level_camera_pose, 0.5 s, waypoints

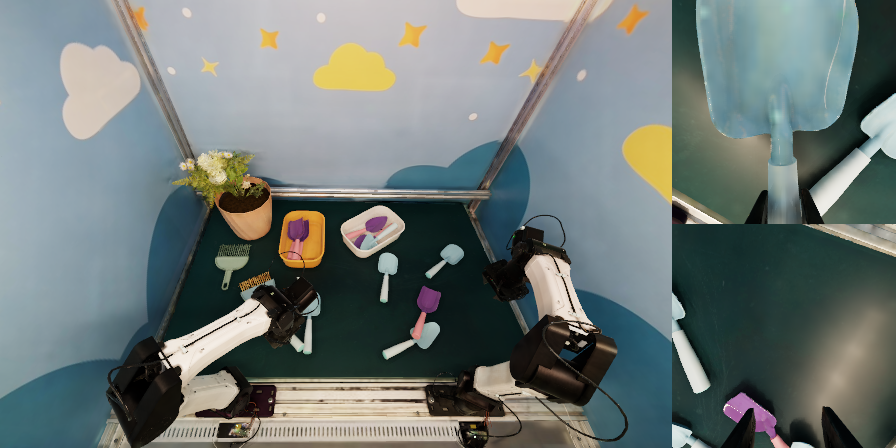R 491 725 382, 7 98 17, 36 14 -92, 44. L -121 799 277, -5 99 16, 71 -8 70, 19. Camera 872, 2 76 65, 100 -3 0
R623681345507598517536514408044 L470700319495599516571492570019

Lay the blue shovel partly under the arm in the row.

L495703324506598517595489530009
